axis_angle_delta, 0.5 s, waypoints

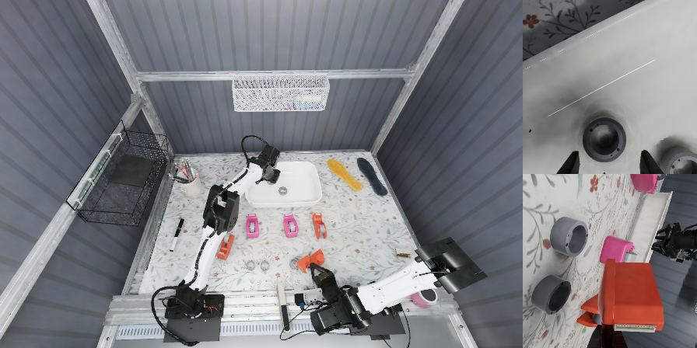R 100 -115 82, 86 31 -41, 32 30 90, 9. L 536 12 62, 46 -25 -85, -48 -88 0, 45. Camera -121 66 886, 63 0 -77, -2 -100 -1

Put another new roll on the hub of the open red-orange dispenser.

right position: 0.0 0.0 -0.1; rotation: 0.88 0.45 -0.15 0.8; gripper: 0.0
left position: 0.6 0.3 -0.3; rotation: -0.57 -0.71 0.42 0.9; gripper: 4.5
